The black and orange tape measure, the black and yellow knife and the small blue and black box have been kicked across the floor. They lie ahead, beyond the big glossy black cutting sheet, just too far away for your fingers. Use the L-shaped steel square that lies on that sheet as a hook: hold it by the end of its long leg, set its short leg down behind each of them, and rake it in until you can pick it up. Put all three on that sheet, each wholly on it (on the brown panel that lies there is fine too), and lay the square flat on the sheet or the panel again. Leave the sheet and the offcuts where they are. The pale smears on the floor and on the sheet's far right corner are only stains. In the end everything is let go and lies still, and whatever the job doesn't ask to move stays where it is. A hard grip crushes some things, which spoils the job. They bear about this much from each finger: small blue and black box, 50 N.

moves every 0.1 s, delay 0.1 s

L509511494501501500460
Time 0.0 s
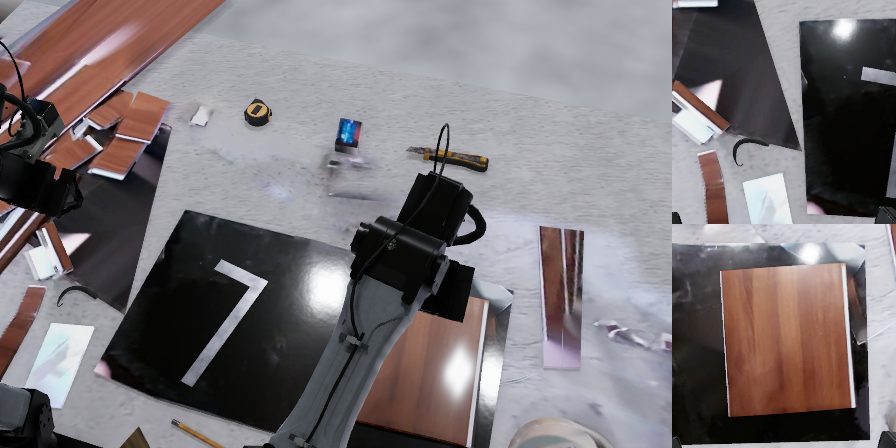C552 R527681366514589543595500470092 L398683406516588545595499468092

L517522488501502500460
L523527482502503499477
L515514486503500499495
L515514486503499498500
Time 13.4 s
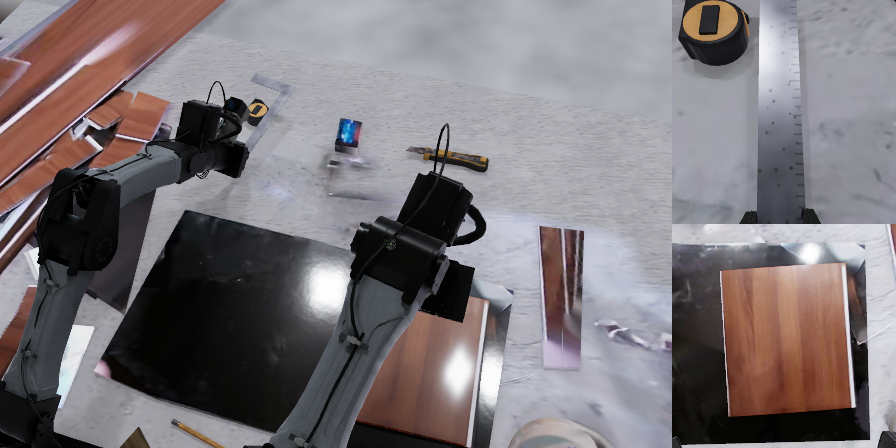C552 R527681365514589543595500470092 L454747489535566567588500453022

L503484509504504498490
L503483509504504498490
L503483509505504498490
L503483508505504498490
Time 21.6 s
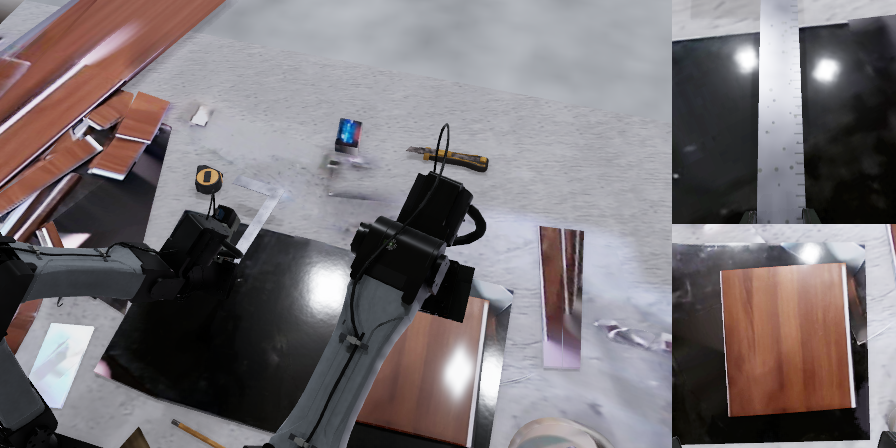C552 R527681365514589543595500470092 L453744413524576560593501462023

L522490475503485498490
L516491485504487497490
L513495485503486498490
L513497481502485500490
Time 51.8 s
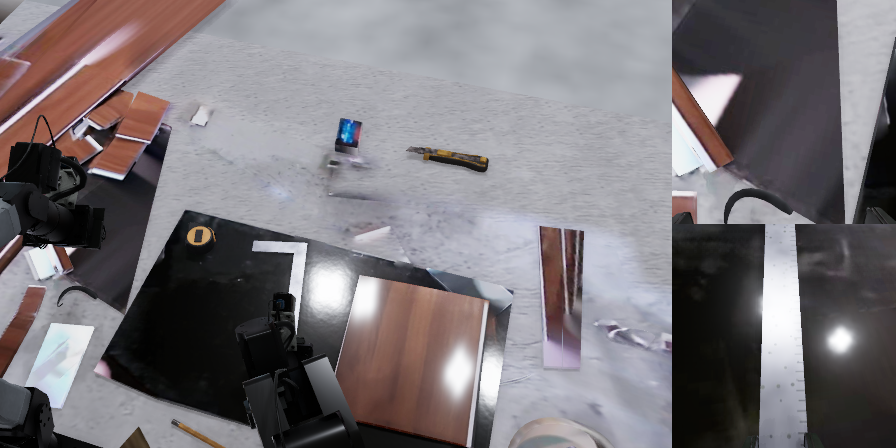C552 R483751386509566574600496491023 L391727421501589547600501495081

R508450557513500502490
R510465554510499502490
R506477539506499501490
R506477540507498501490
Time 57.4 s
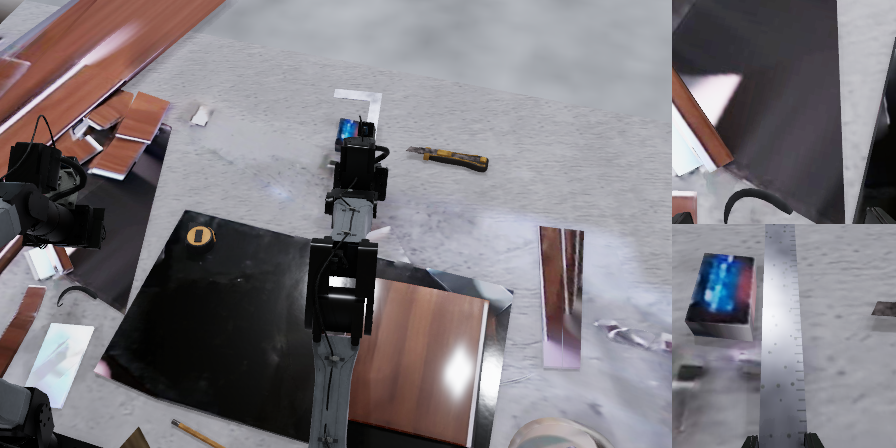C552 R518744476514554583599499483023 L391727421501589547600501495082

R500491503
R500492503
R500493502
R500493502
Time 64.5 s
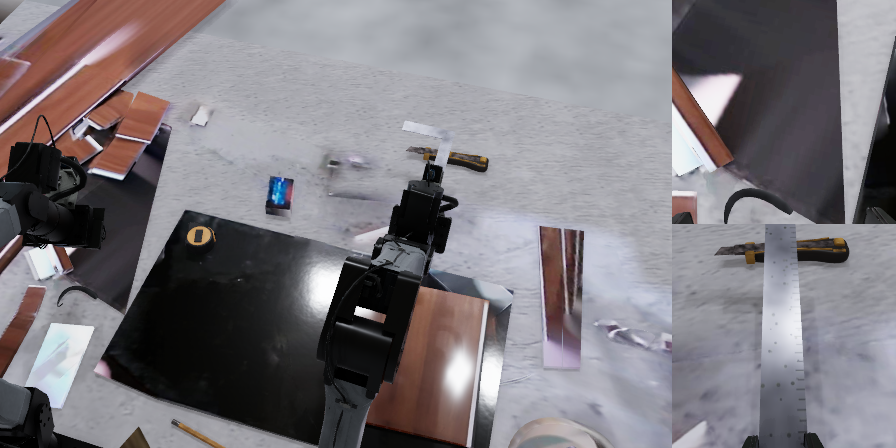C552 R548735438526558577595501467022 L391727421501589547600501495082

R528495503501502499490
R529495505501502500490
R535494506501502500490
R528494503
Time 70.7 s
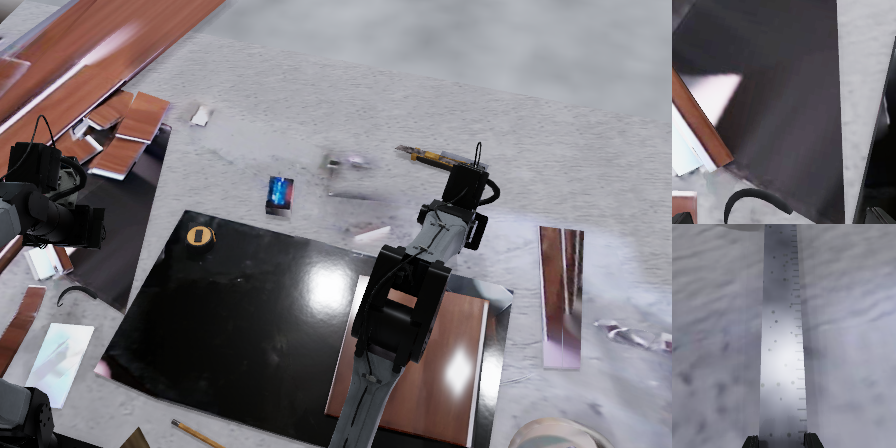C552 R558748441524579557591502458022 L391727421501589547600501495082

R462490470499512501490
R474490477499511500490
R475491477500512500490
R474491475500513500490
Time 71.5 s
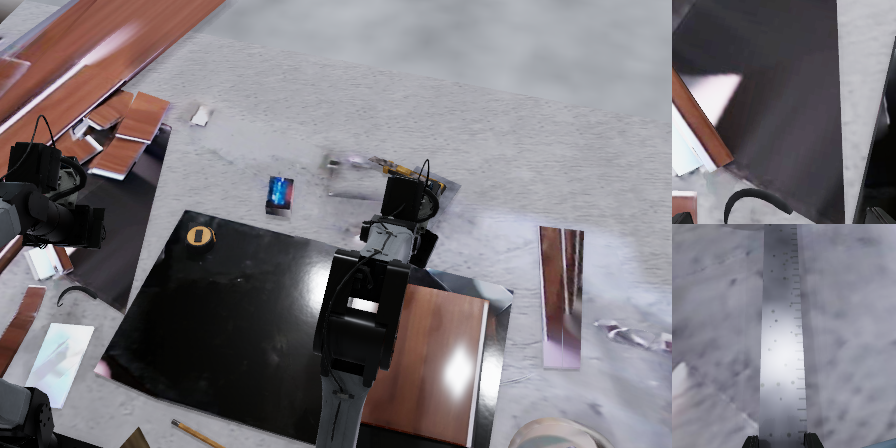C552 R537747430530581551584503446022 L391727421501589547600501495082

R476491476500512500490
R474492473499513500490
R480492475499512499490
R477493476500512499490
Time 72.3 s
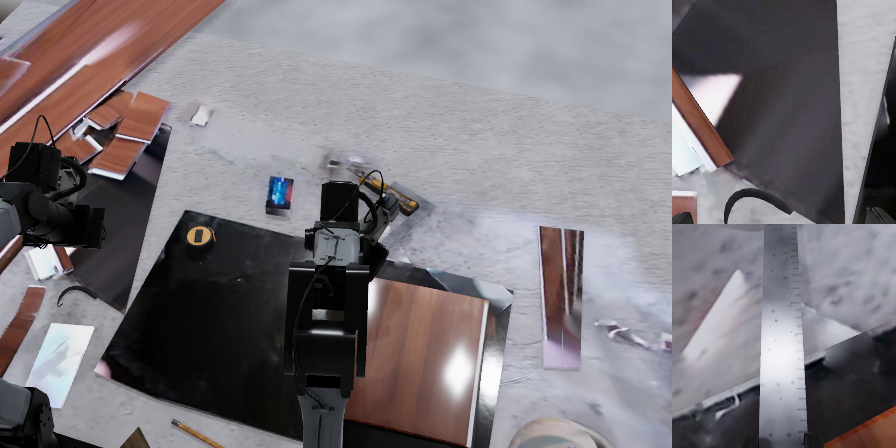C552 R517746422535582544576502435022 L391727421501589547600501495082

R482494475500513499490
R479494475501513499490
R477493475501515499490
R483493477501513498490
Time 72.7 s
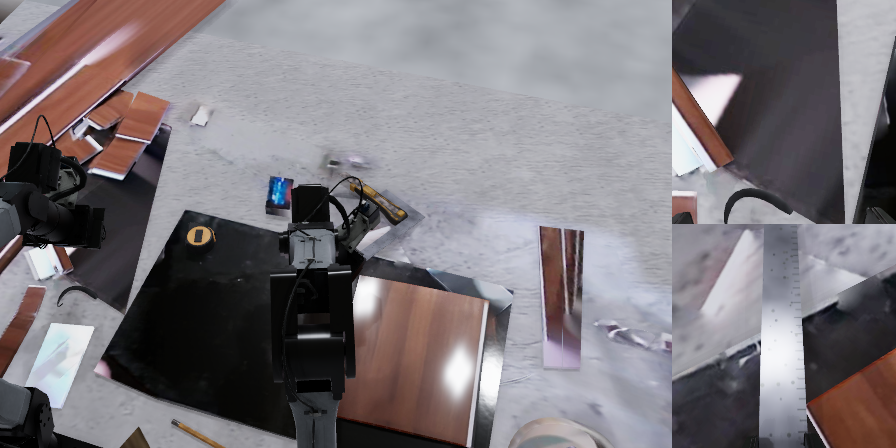C552 R507745417539584539570501429022 L391727421501589547600501495082

R479493479502514499490
R477492479502515499490
R482490483503513499490
R492491491505510499490
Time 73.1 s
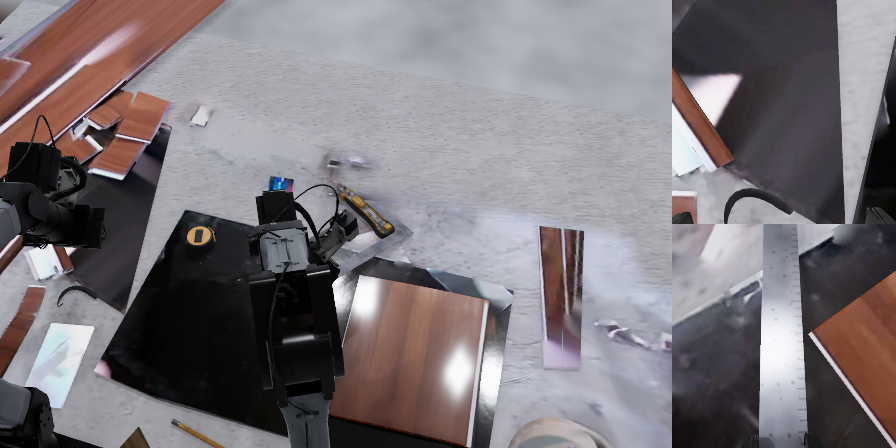C552 R497745411541585533564499423023 L391727421501589547600501495082

R504492495504508498490
R521489499504507497490
R533487503504505496490
R532474505505504490490
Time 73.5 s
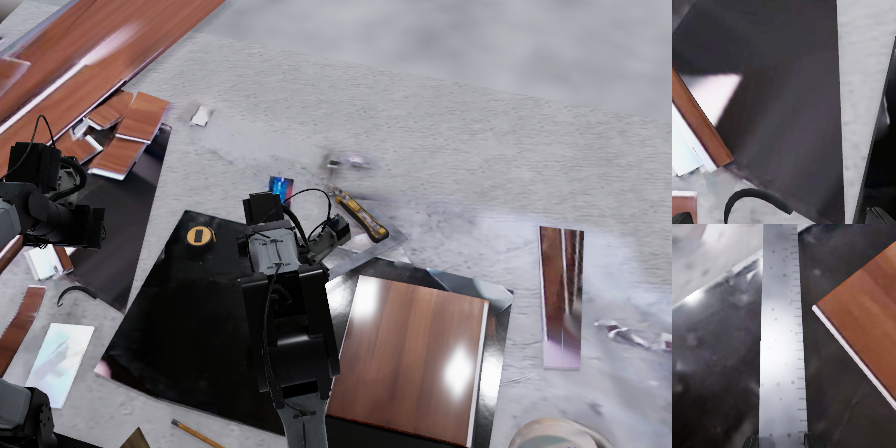C552 R497745411541585534561502421022 L391727421501589547600501495082

R530462504506503485490
R520460501509502482490
R514463499512502481490
R510469496513503481490
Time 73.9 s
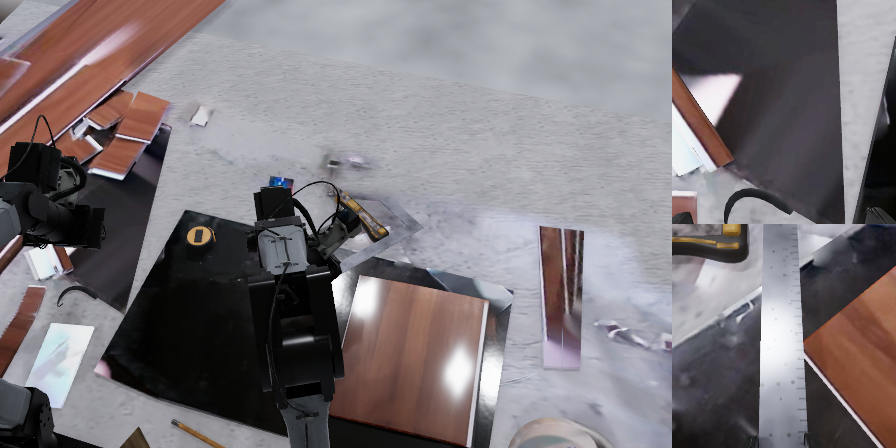C552 R501739414548578539561502421022 L391727421501589547600501495082

R510478487510503480490
R522488473506500484490
R532490461503497488490
R538490454500494491490
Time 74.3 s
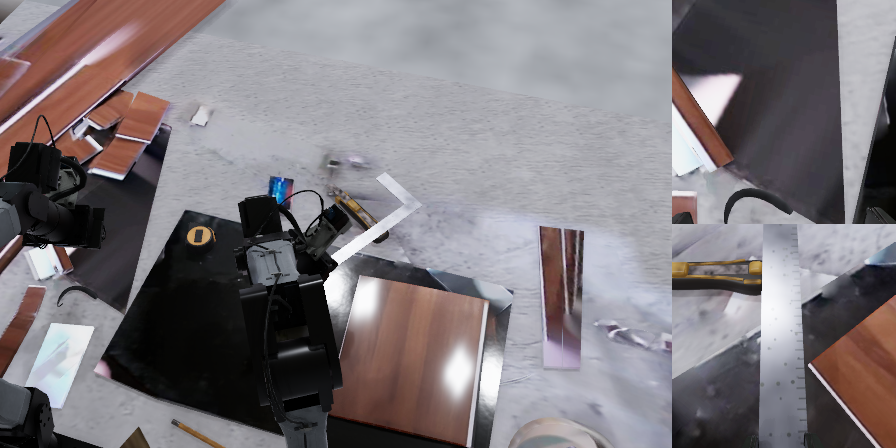C552 R501737410553569549565503424022 L391727421501589547600501495082

R540491454498492493490
R539498454496491494490
R535503454495489495490
R531505455495488496490
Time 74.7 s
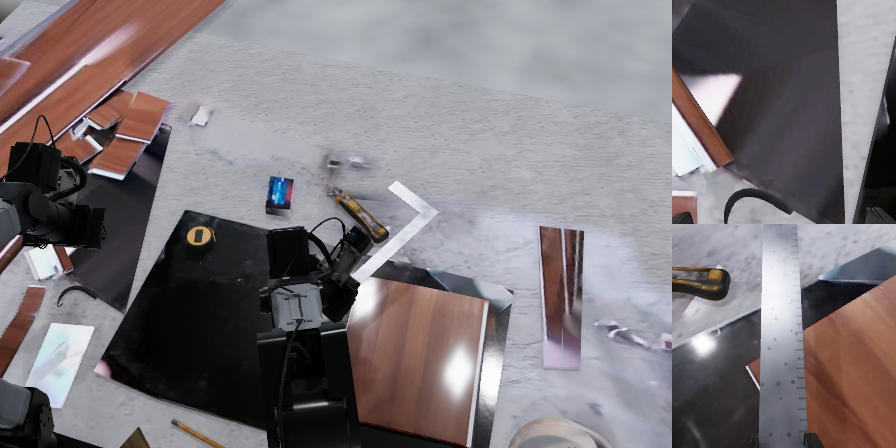C552 R512735398551567555572503430022 L391727421501589547600501495082

R530506455495487497490
R528506456496486497490
R527508456496486498490
R524509457496485498490
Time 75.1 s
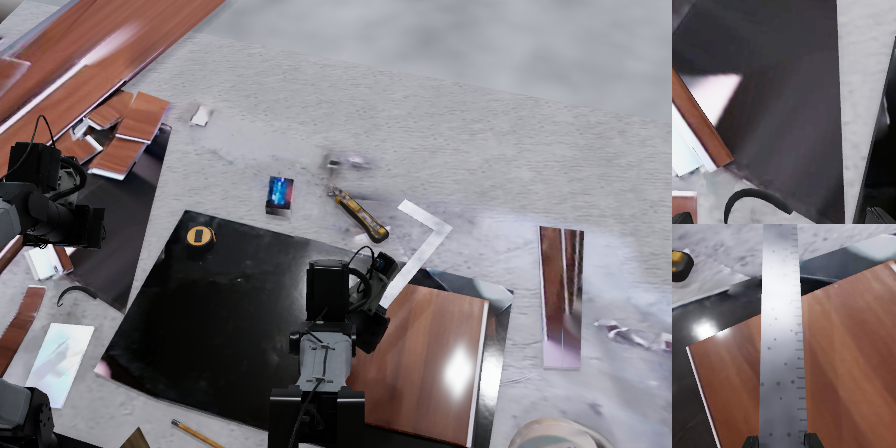C552 R522735385544568559579501439022 L391727421501589547600501495082

R522510458496484499490
R520510459496483499490
R518510460496483500490
R515512460496482500490
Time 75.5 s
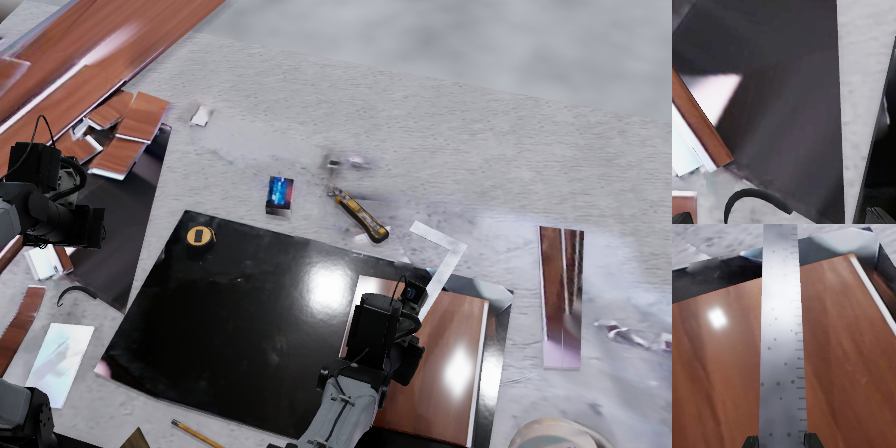C552 R532736372538569562585500447022 L391727421501589547600501495082

R513513461497481500490
R511512462498479500490
R510512464499478501490
R506516469500479500490
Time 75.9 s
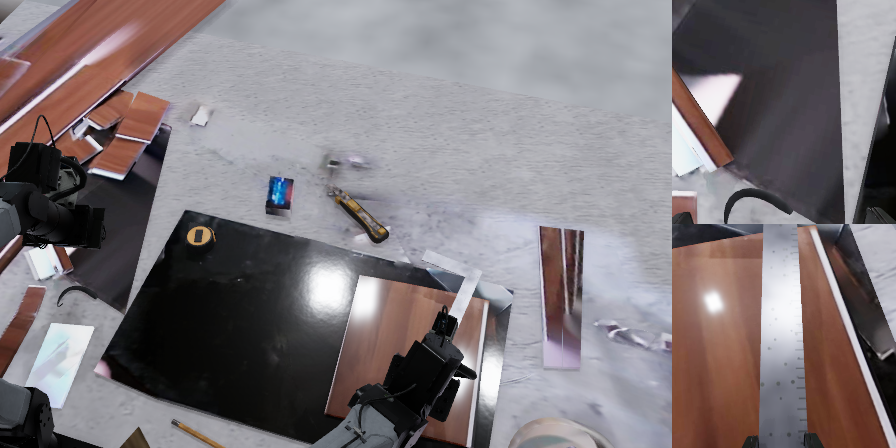C552 R542738358530573562590500456022 L391727421501589547600501495082

R502518476502481500490
R498518482502483499490
R494520487502487500490
R491521492502491500490
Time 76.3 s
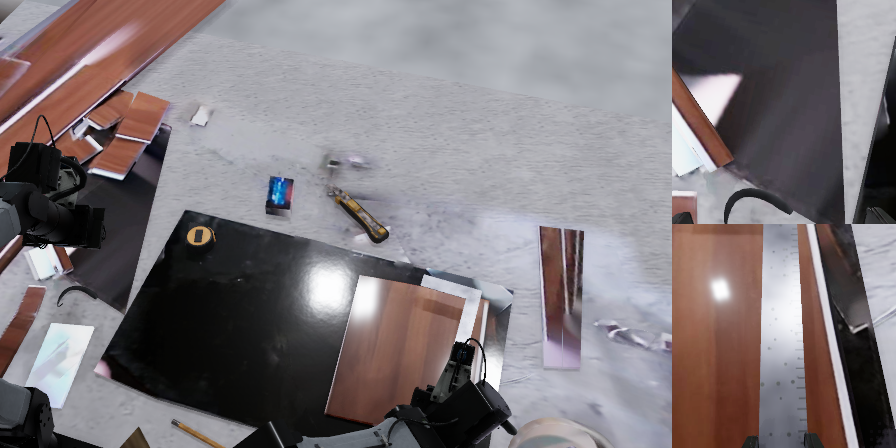C552 R546743351522573565595499468023 L391727421501589547600501495082

R490522493502494501490
R489521493501497503490
R489518493501498503490
R489516494501499503490
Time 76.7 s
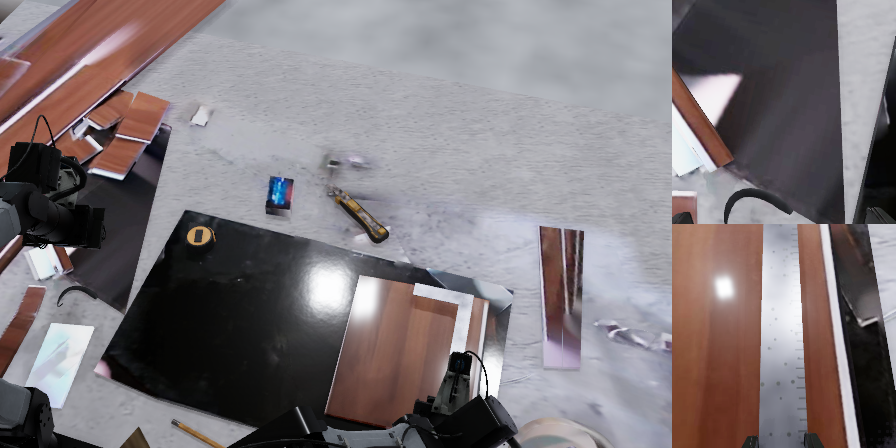C552 R546747351521572567596498473023 L391727421501589547600501495082

R490516494501500503490
R489517494501500504490
R489518494501500504490
R489516494501500504490
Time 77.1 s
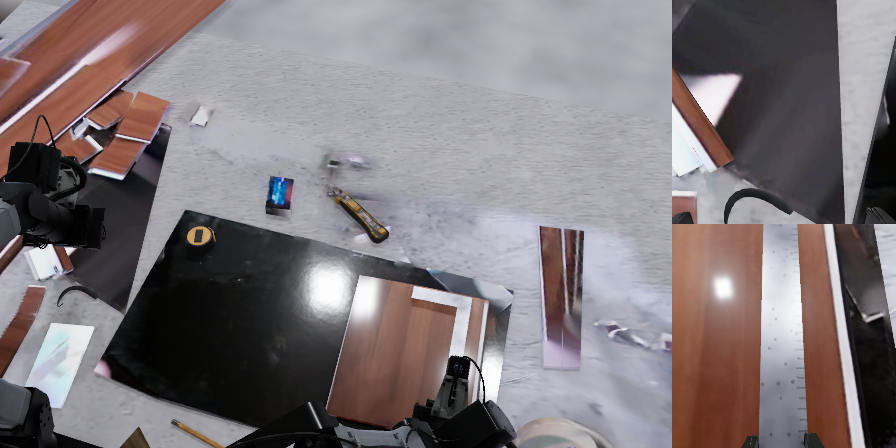C552 R546750351521571567596497473023 L391727421501589547600501495082

R489512495501500504490
R489509495501500504490
R489508495501500504490
R489508495501500504490
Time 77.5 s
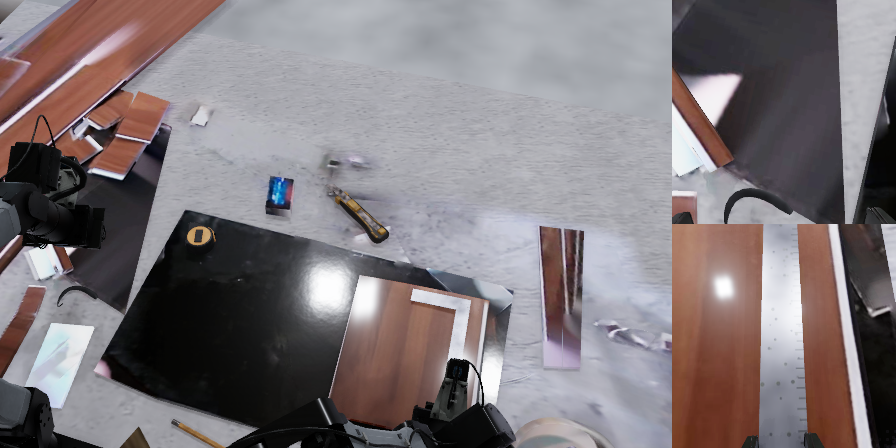C552 R546751351520571567596498474023 L391727421501589547600501495082

R490508495501500504490
R490508495501500504490
R490507495501501504490
R490507495501501503490
R490507495501501503490
R490507495501501503490
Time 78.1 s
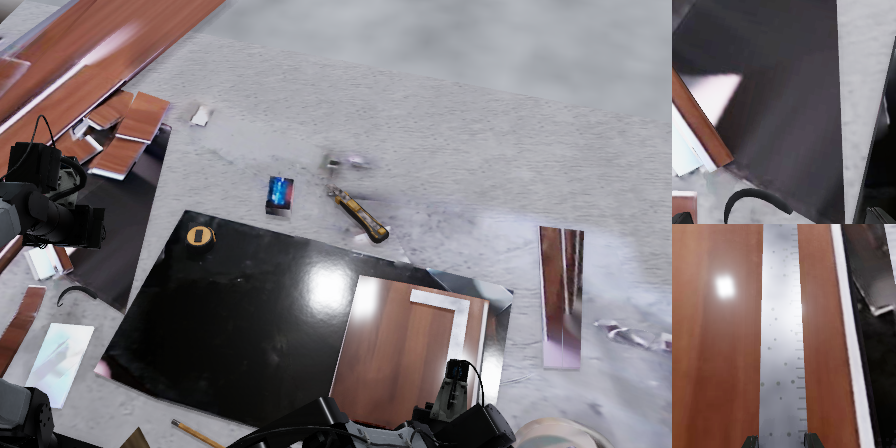C552 R546751351520571567596498474023 L391727421501589547600501495082

R490507495501501503490
R490506495501500503490
R490507495501500504490
R490506495501501504490
R490506495501501504490
R490506495501501504490
R490506495501501504490
R490506495501501503490
R492505496
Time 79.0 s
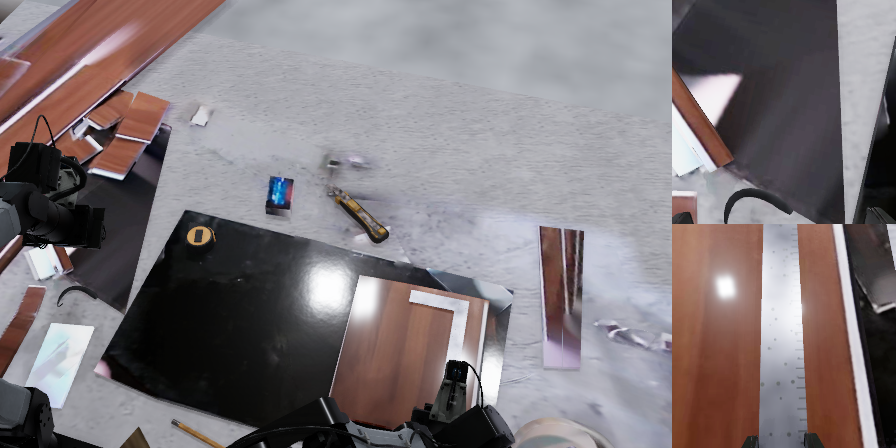C552 R545752350520572567596498474023 L391727421501589547600501495082

R493504496
R494503497
R494503497
R494503497
R494503497
R494503497
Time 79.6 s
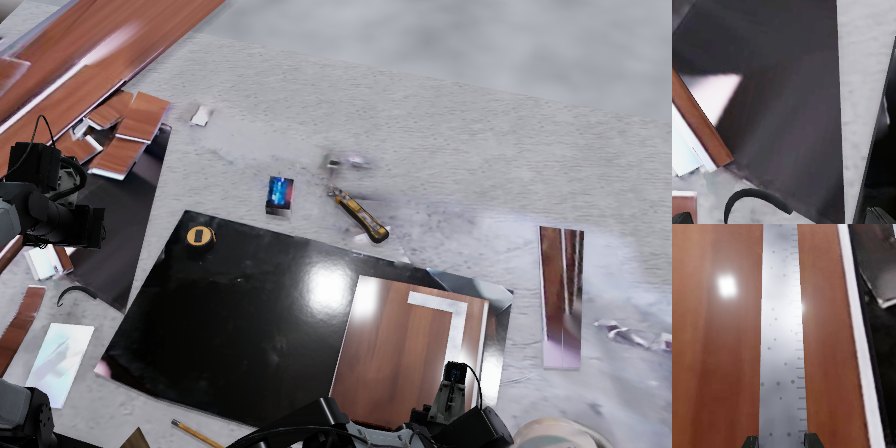C552 R545752350519571567596499473023 L391727421501589547600501495082

R495502497
R496502498
R497502499
R497502499
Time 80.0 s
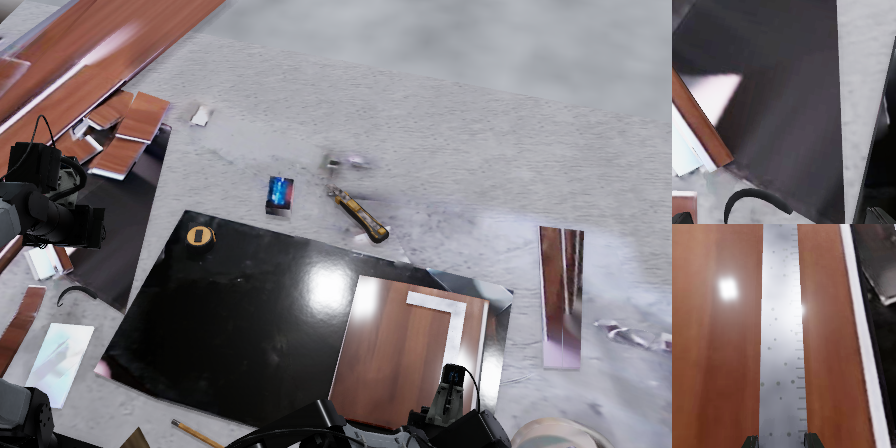C552 R544752350519571568596499473023 L391727421501589547600501495082

R497502499
R500501500499500501540
R502499501499500500540
R503497501499500500534
R503495501499500500506
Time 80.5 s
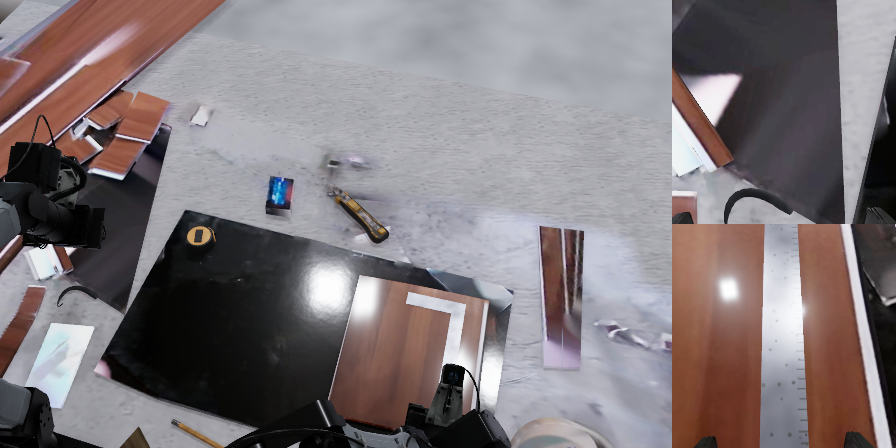C552 R544752350519571568596499474063 L391727421501589547600501495082

R502475505
R503454509
R505455524501496495500
R505469537501492494500
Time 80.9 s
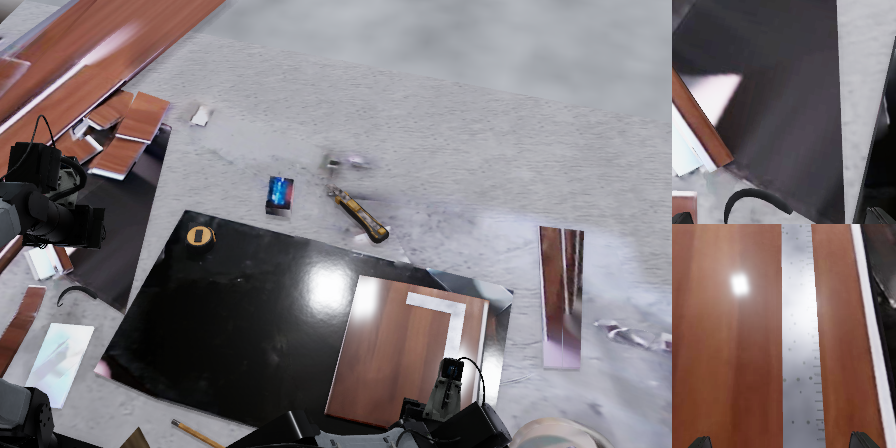C552 R542742352516570569597500476065 L391727421501589547600501495082

R496489540498491499500
R499496528497495500500
R501496530497496499500
R501496535498495498500
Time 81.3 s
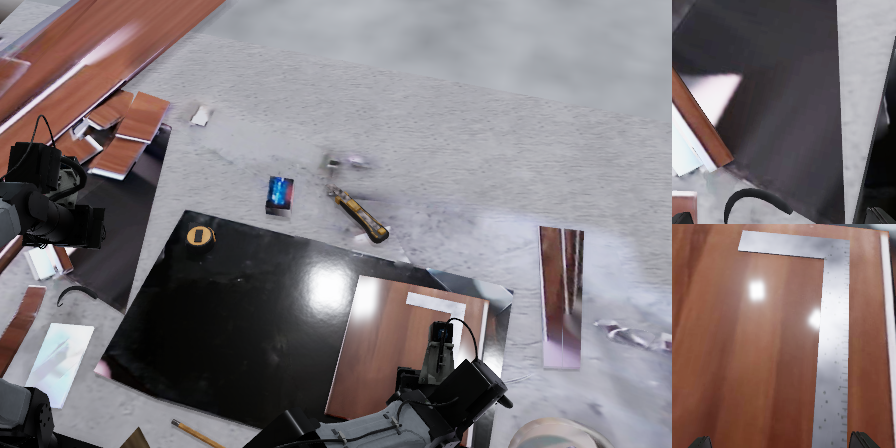C552 R539741363507571570599501489065 L391727421501589547600501495082

R498496542498492498500
R501497531498495498500
R500497533498495498500
R499497538498494497500
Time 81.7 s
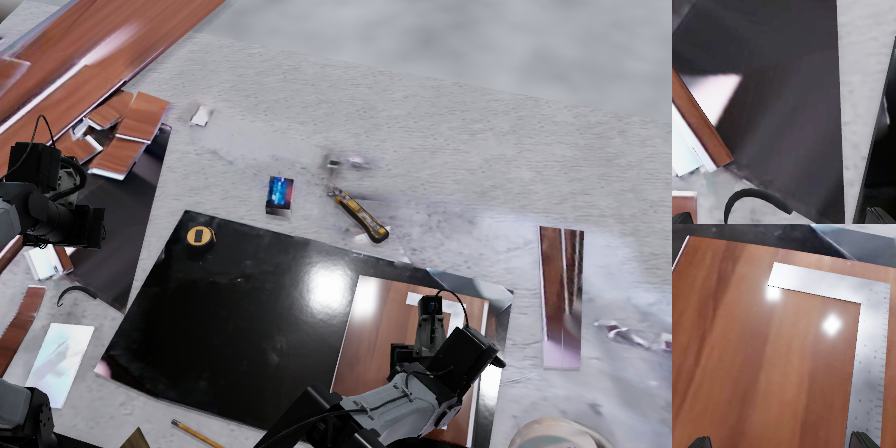C552 R536741374499571570600502499065 L391727421501589547600501495082

R497497545499492497500
R500497534499495497500
R499498534499495498500
R498498539498494498500
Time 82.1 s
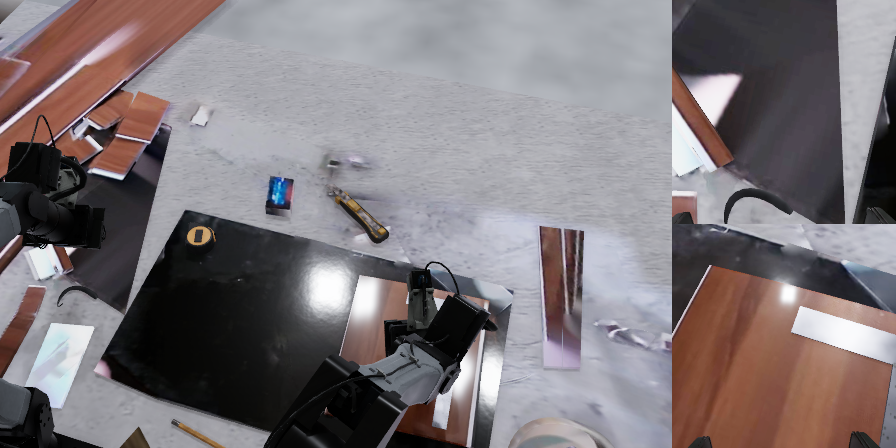C552 R533740385492571570600501510065 L391727421501589547600501495082

R495498546498491498500
R497498535499494498500
R496500534499493497500
R493500537499492498500
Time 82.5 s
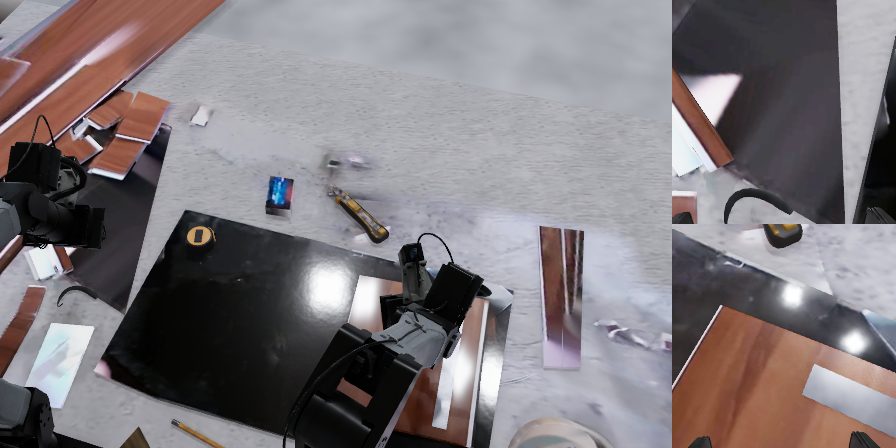C552 R531740396486571569598502518065 L391727421501589547600501495082

R490500545499489498500
R492500535499491498500
R492500536500490497500
R490500539499489498500
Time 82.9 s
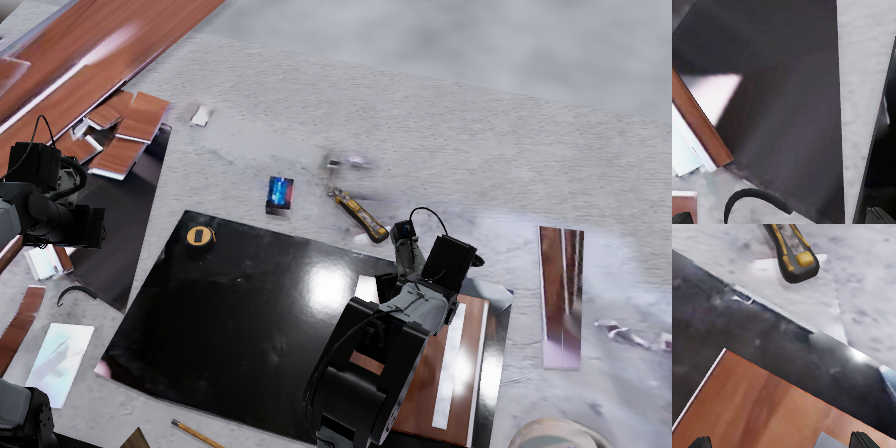C552 R529740408480572567596502527065 L391727421501589547600501495082

R488500546500487498500
R489500536501490498500
R489500535501489497500
R488501538500488498500
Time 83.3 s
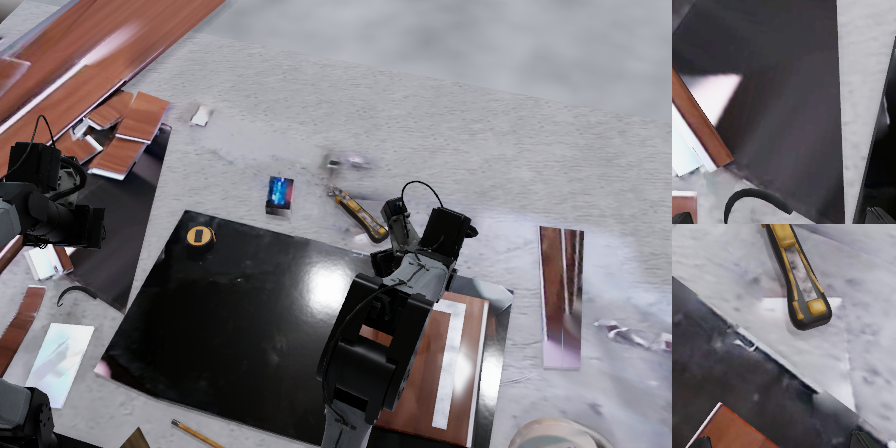C552 R526740419473572564593503537065 L391727421501589547600501495082

R486501546500487498500
R488502536501489498500
R487502536501489498500
R487503538501488498500
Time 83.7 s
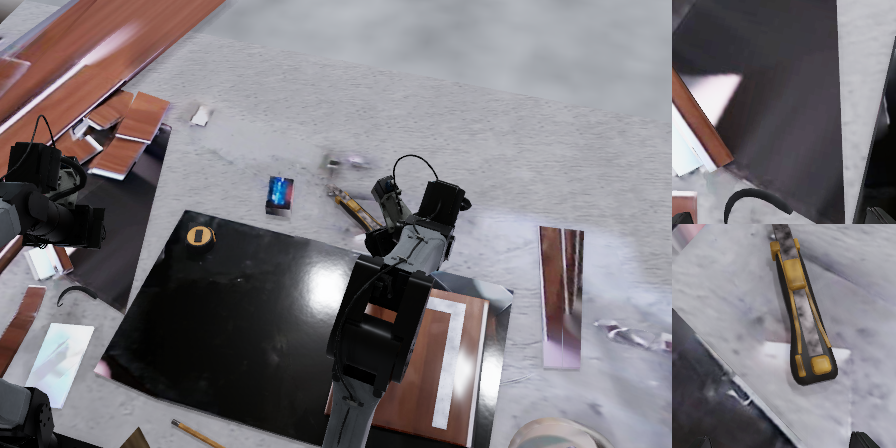C552 R524740431466572560588503547065 L391727421501589547600501495082

R486504541501487498500
R486505534501488498500
R488509528501491498500
R490511524502494498500
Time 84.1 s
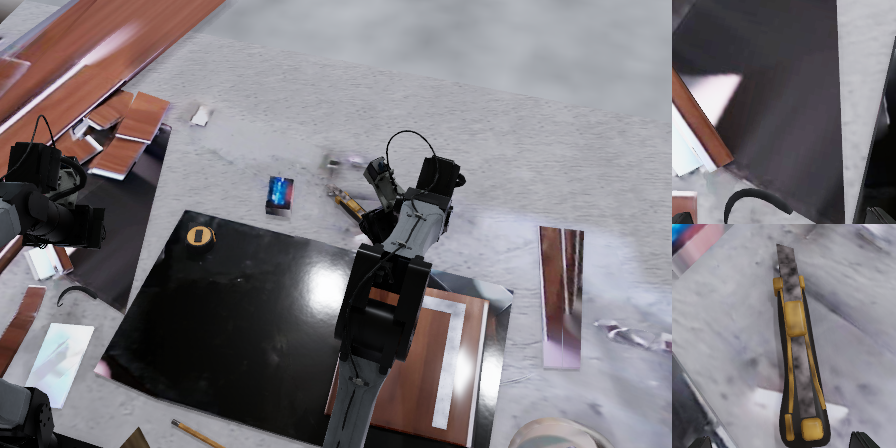C552 R521740442460572556583503556065 L391727421501589547600501495082

R491514519501496498500
R491514515500497498500
R492512514499497498500
R492510514500497498500
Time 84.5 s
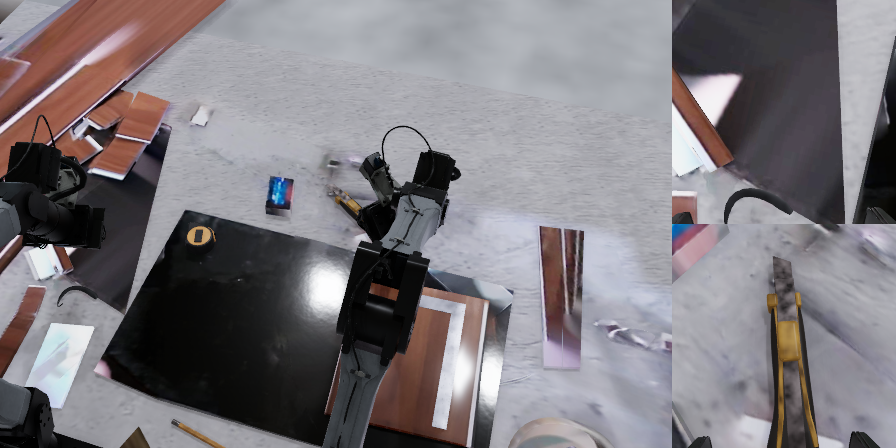C552 R520743446458572556582503557065 L391727421501589547600501495082

R493511513500498498500
R493512511
R493512511
R493511510
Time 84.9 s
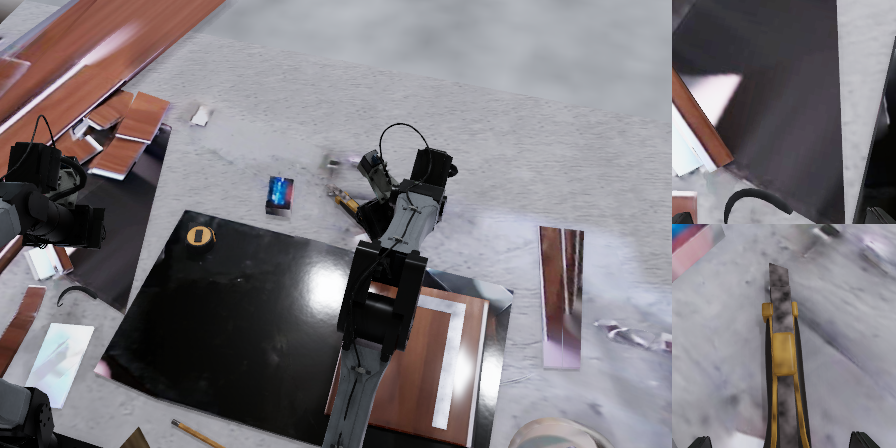C552 R519744448458571556581502558065 L391727421501589547600501495082

R494509508
R495508506
R496507506
R496507506
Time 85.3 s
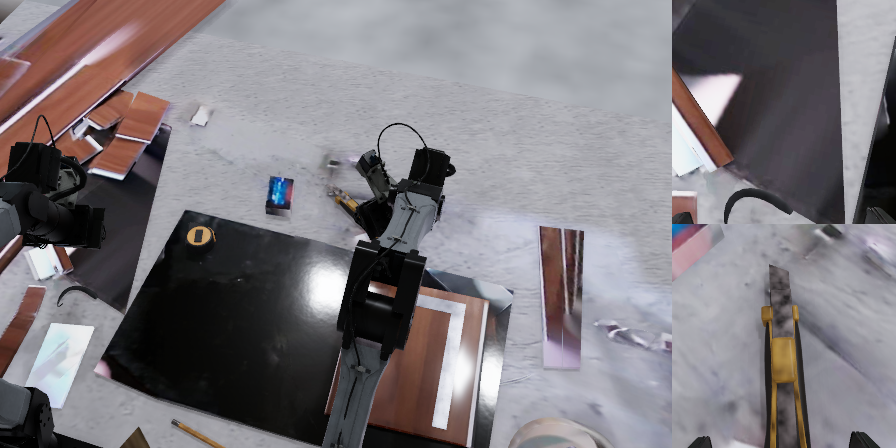C552 R519744449458571556581502559065 L391727421501589547600501495082

R496507506
R496508505
R496508505
R497507503
R498505503
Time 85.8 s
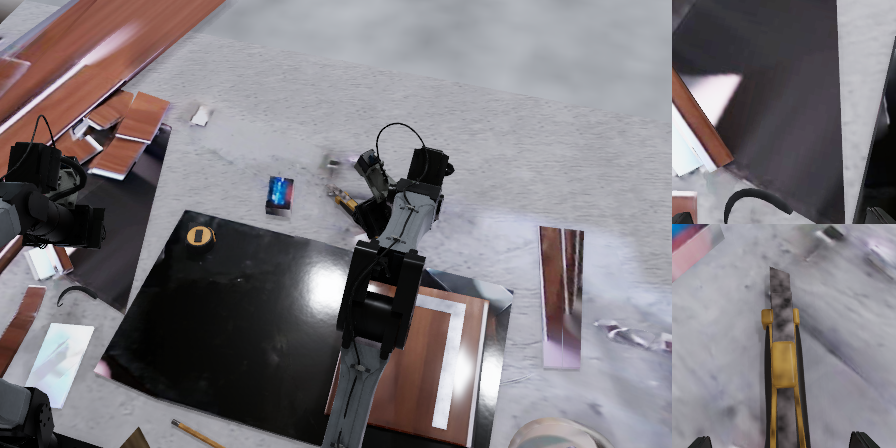C552 R518745450457571556581502559065 L391727421501589547600501495082

R499504503
R499505503
R498505503
R498506502
R498506502
R498506502
R498506502
R498506502
R498506502
R498506502
R498506502
R499505502
R500504501
hold
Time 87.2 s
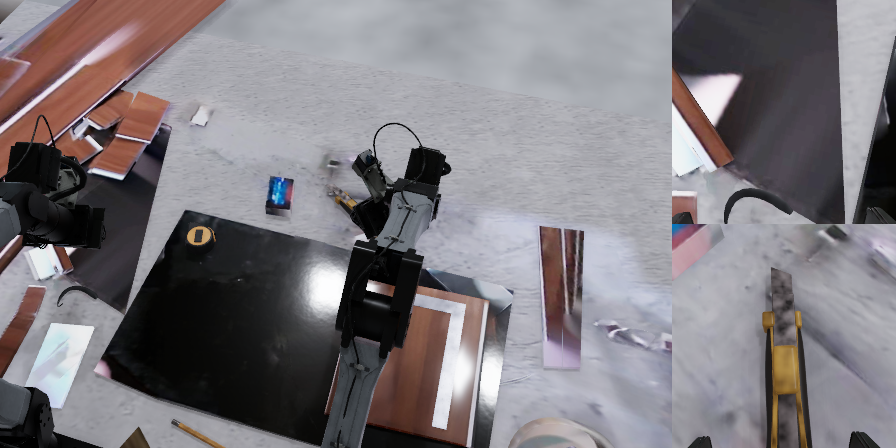C552 R517746450458572555580501559065 L391727421501589547600501495082

hold
hold
R496506507499498500500
R492510512
R491511512
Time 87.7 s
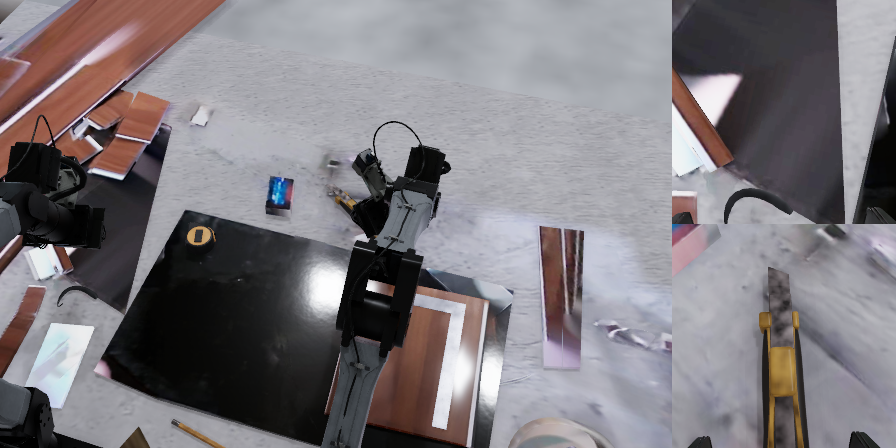C552 R517747453458572555580501560065 L391727421501589547600501495082

R491512509500498500500
R494509508
R496507508500498500500
R496507507
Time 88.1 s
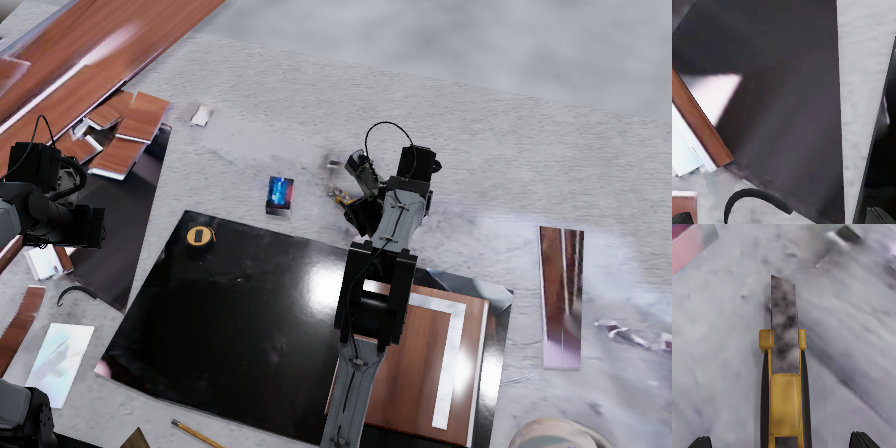C552 R514751456457572554579502562065 L391727421501589547600501495082

R497505505
R497506502
R498506501
R499508500
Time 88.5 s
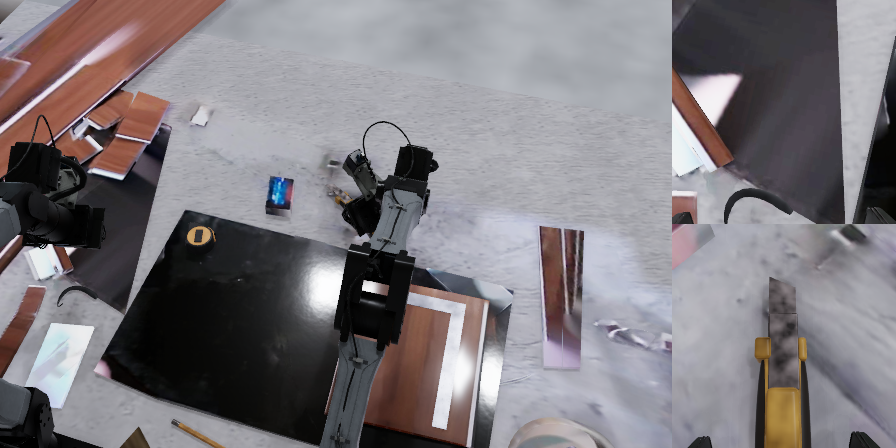C552 R513753457456572553578502562065 L391727421501589547600501495082

R500509500
R500509499
R499510497
R499509497
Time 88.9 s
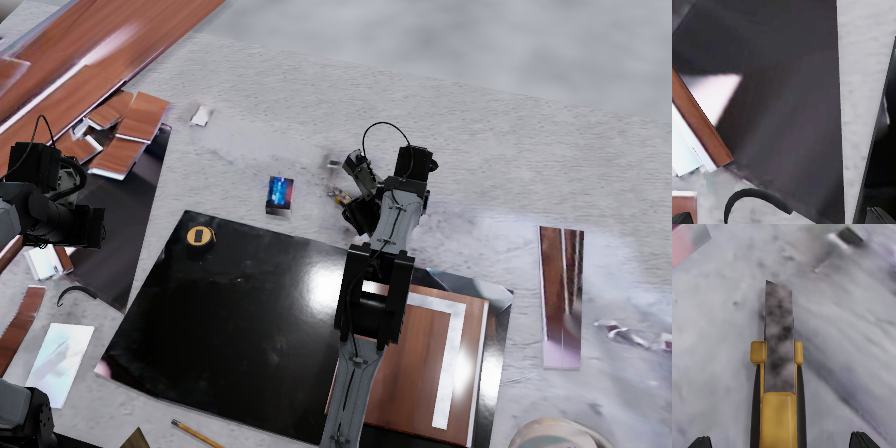C552 R513753457456572554578501562065 L391727421501589547600501495082

R499507498
R499507497
R499507497
R499507497
R499507497
R499507497
R499508497
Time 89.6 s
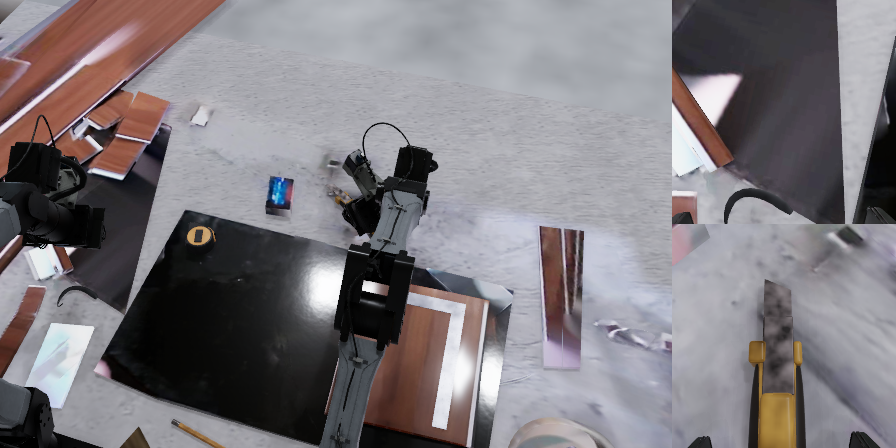C552 R513754458456572554578501562065 L391727421501589547600501495082

R499506497
R499504498
R499504498
R499503498
R500503498
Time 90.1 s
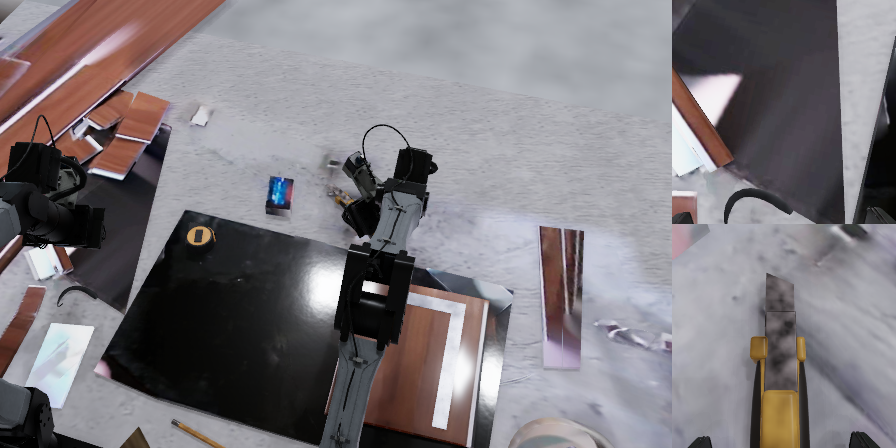C552 R513754457456572554578501562065 L391727421501589547600501495082

R500502499
R499502499
R499502499
R499502499
R500502499
R500502499
R499502499
R500502499
R500502499
R500502499
R500502499500500500460
R499502499500500500460
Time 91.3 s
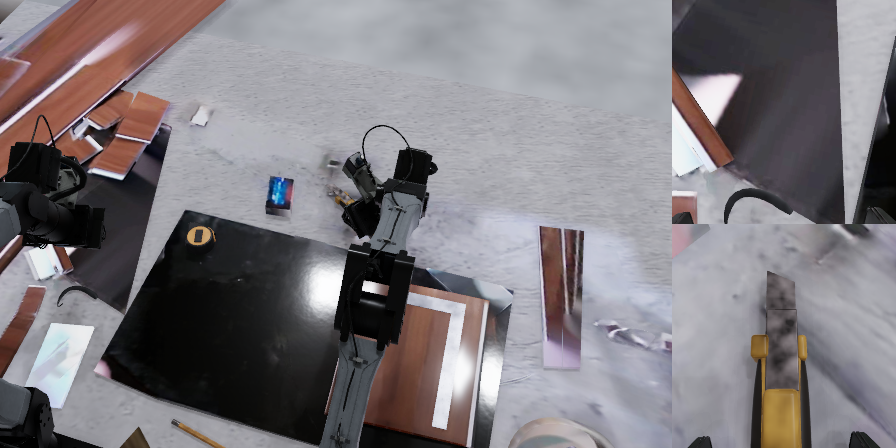C552 R513755457456572554578501562045 L391727421501589547600501495082

R500501499499500500460
R500501499499500500470
R500500499500500500470
R500500499500500500470
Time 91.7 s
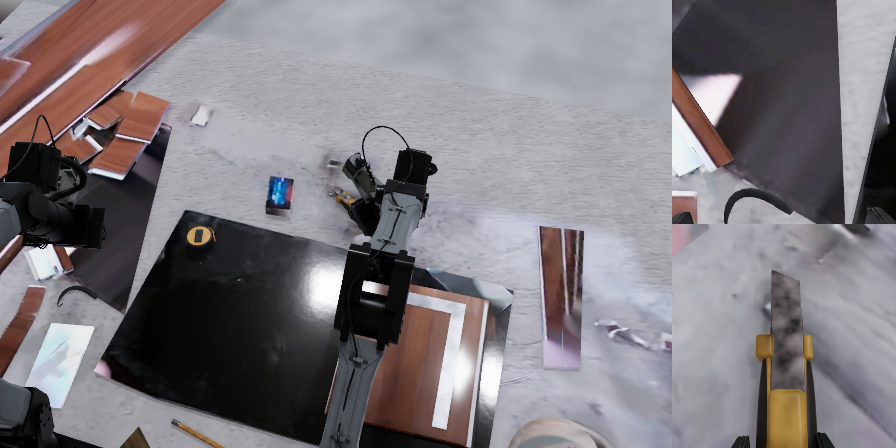C552 R513755457456572554578501562031 L391727421501589547600501495082

R500481499
R500461499
R499442499
R501426505506500498490
R495432495508507498490
